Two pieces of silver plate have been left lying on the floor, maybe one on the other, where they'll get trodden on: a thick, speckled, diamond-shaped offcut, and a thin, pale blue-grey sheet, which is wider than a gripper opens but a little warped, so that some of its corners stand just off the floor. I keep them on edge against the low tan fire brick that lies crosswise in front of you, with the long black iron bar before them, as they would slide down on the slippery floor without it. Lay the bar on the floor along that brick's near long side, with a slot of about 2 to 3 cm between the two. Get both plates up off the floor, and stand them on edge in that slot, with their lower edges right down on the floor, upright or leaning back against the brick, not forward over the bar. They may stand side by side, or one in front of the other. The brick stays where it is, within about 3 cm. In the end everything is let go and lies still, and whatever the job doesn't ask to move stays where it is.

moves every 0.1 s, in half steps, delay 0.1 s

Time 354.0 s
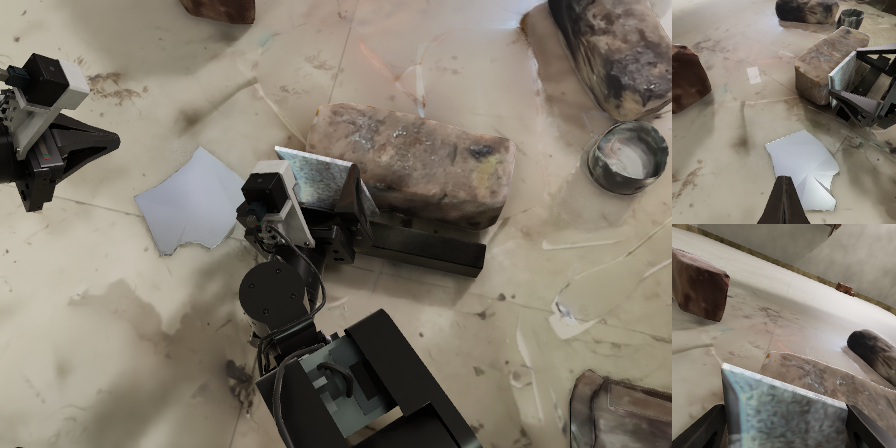C569 R493667331517508598593466487083 L442655333577551539546499411000

R511544495492500500490
R511542495494500500490
R511542495493500498490
R511538495493500498490
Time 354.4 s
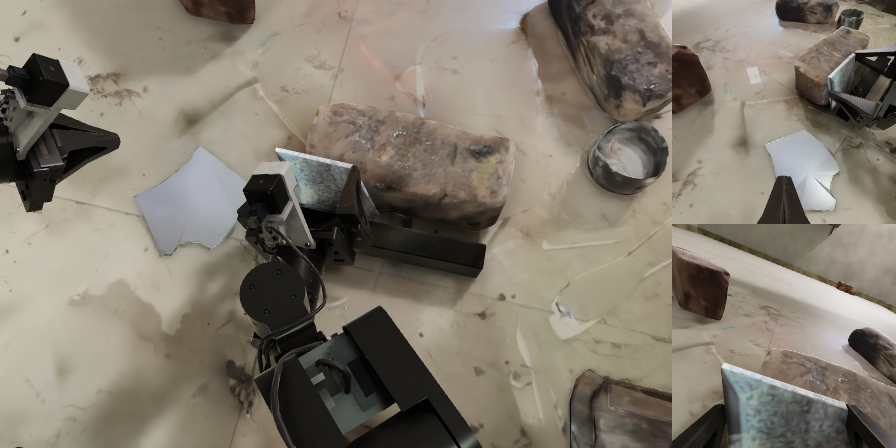C569 R493669331517508598593466487083 L442655333577551539546499411000

R509524495
R505514496
R503514497
R501514498
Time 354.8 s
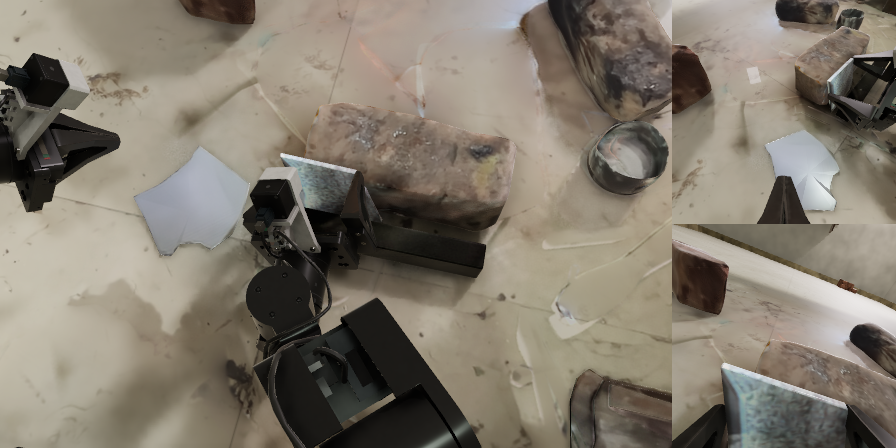C569 R494671330516509598594467487083 L442655333577551539546499411000

R501512498
R501512498495500497490
R501512498495500497490
R501512498495500497490
R501512498495500497490
R501512498495500497490
R501512498495500497490
R501512498495500497490
R501512498495500497490
R501512498495500497490
R501512498495500497514
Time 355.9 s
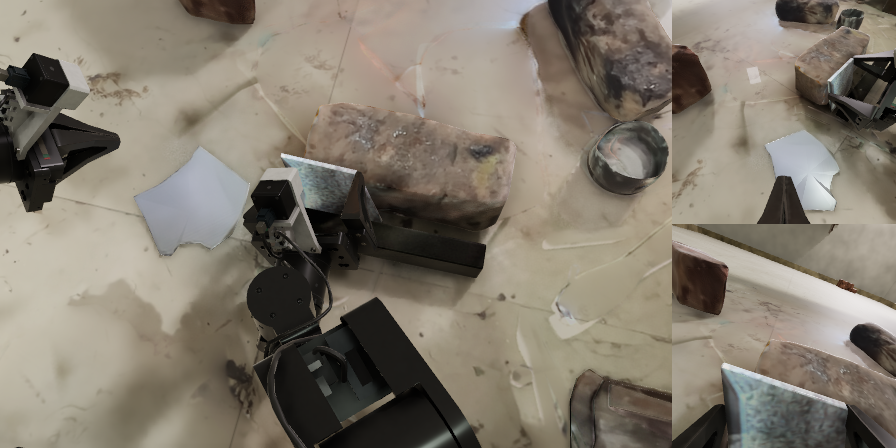C569 R494671330516509598594468487083 L442655333577551539546499411000

R501510498495500497510
R501510498495500497509
hold
R497492505
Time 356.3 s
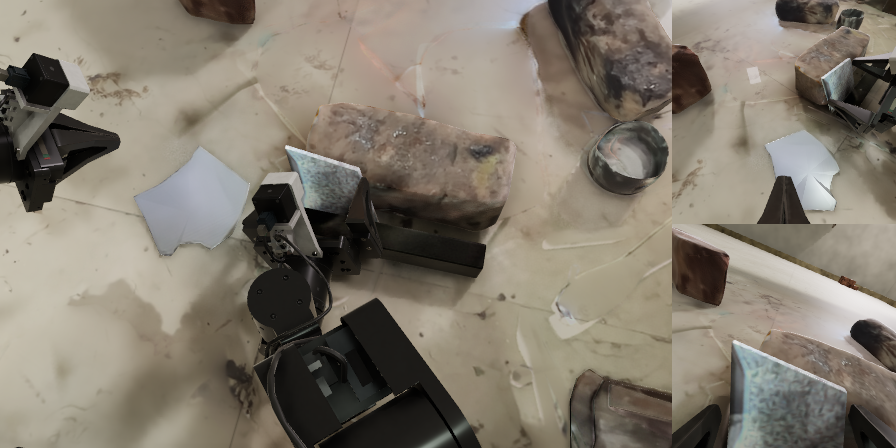C569 R495674329517512598593465488092 L442655333577551539546499411000

R497490505
R497488505 L503504503491486496500
R495486506 L506506507482472495500
R493480496 L505510511477460494500
